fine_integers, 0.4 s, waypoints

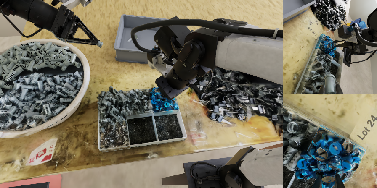R 257 -162 93, 15 9 -98, 50 -87 0, 16. L 371 44 214, -23 -85 -46, -62 -24 75, 12. Camera 19 -27 523, 49 -11 -87, -13 -99 6
25664,-16206,9296,-29764,-7937,-2672,1589,37074,4374,21384,18846,-8289,1828,1170

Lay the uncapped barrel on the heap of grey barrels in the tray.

25597,-16430,9139,-29858,-8018,-2477,0,37113,4357,21348,18729,-8267,1860,0
